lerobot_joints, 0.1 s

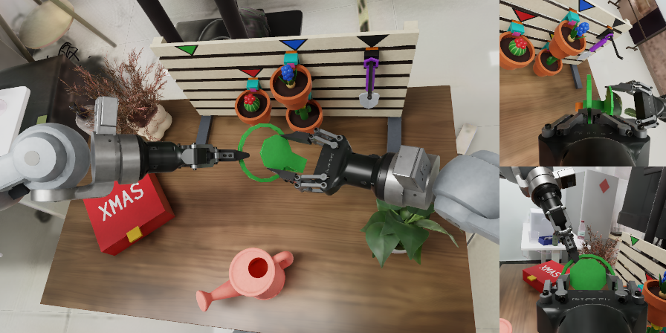R joints 43 25 -113 114 69 26 -20, 416 -57 295, 30 93 -21, 95 -28 11, 58. L joints -24 -24 70 -125 -146 22 -25, 414 5 292, 31 -71 -63, -29 -70 65, 7. Camera 162 -186 857, 36 28 -89, 11 -96 -26
{"right_j1.pos": 42.7, "right_j2.pos": 24.6, "right_j3.pos": -113.1, "right_j4.pos": 114.0, "right_j5.pos": 69.0, "right_j6.pos": 26.3, "right_j7.pos": -20.3, "right_grip.pos": 57, "left_j1.pos": -23.8, "left_j2.pos": -23.8, "left_j3.pos": 69.7, "left_j4.pos": -124.6, "left_j5.pos": -145.7, "left_j6.pos": 22.5, "left_j7.pos": -24.7, "left_grip.pos": 7}

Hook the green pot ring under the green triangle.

{"right_j1.pos": 42.7, "right_j2.pos": 24.6, "right_j3.pos": -113.1, "right_j4.pos": 114.0, "right_j5.pos": 69.0, "right_j6.pos": 26.3, "right_j7.pos": -20.3, "right_grip.pos": 17, "left_j1.pos": -23.8, "left_j2.pos": -23.9, "left_j3.pos": 69.7, "left_j4.pos": -124.4, "left_j5.pos": -145.6, "left_j6.pos": 22.6, "left_j7.pos": -24.6, "left_grip.pos": 0}
